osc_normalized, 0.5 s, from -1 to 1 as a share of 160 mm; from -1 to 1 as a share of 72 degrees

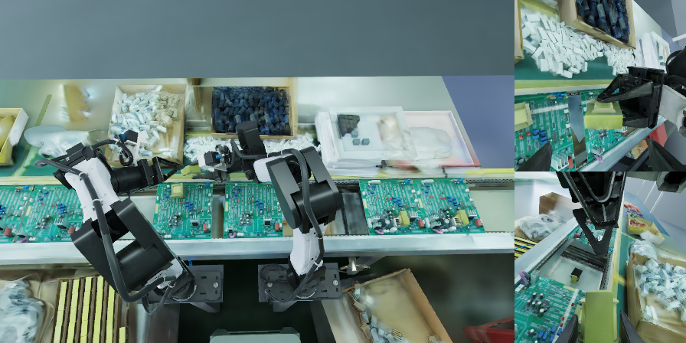R 288 130 139, -12 98 -17, 93 18 33, 31. L 262 192 184, 49 -66 -56, -13 -69 71, 78. Camera -118 -26 872, 48 -2 -88, -2 -100 1

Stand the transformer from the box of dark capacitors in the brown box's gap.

[-0.003, 0.001, -0.003, 0.002, -0.007, 0.002, 1.00, 0.001, -0.037, -0.011, 0.009, 0.019, -0.016, -0.67]
